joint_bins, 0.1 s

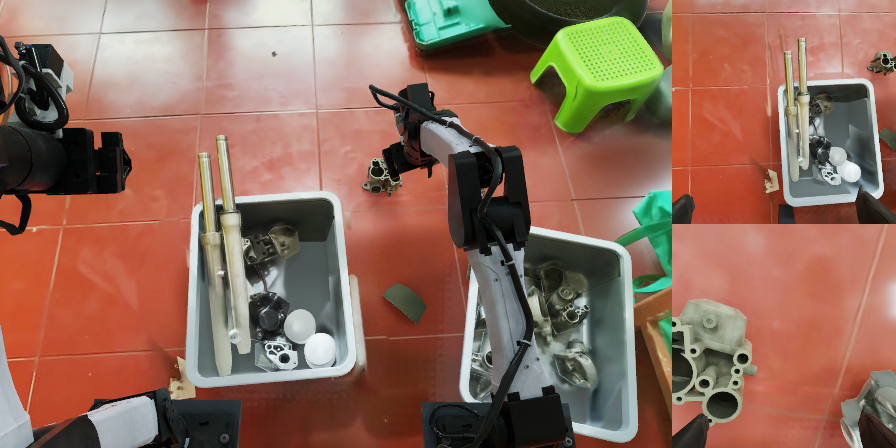R joints 10 162 124 -34 8 -10, 571 -169 116, 33 -7 -94, 29 -94 17, 87. L joints 13 77 100 -84 7 10, 278 296 561, 49 -1 -87, 2 -100 2, 92. Camera -26 4 1056, 43 0 -90, 1 -100 1

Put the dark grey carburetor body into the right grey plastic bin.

130 127 127 130 129 137 255 128 128 128 128 128 128 255
